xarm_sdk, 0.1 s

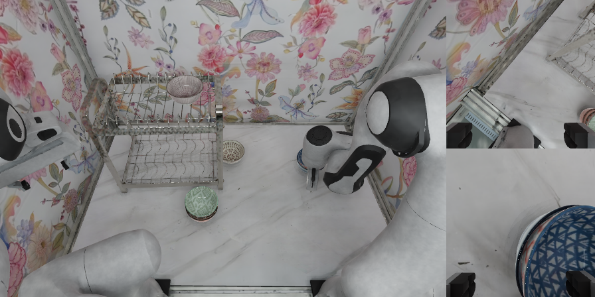R 438 -293 72, 24 -24 -94, 93 -21 29, 76. L 201 470 386, 0 0 -100, 64 -77 0, 78. Camera -129 54 880, 64 0 -77, 0 -100 0
right.set_servo_cartesian([438.0, -293.4, 72.5, 163.0, 10.0, 74.2])
right.set_gripper_position(825)
left.set_servo_cartesian([200.7, 469.6, 386.0, 179.8, -0.1, 39.8])
left.set_gripper_position(850)

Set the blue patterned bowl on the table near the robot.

right.set_servo_cartesian([441.1, -289.7, 73.7, 162.4, 9.0, 74.6])
right.set_gripper_position(846)
left.set_servo_cartesian([200.7, 469.7, 385.9, 179.9, -0.1, 39.8])
